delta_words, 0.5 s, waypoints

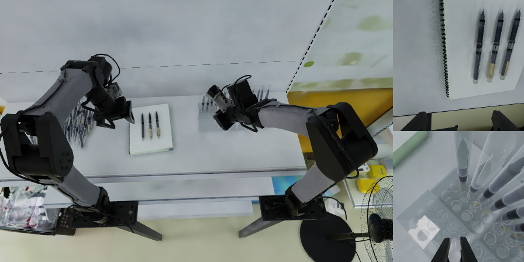R 61 765 460, -49 78 40, 68 5 73, 13. L -268 711 405, 21 98 -6, 97 -20 15, 70. Camera 831, -2 89 46, 100 2 0

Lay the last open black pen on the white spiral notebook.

R right 3 down 2 near 5 tipnear 2 cw 1 open 11 L up 16 near 2 tipaway 2 open 1
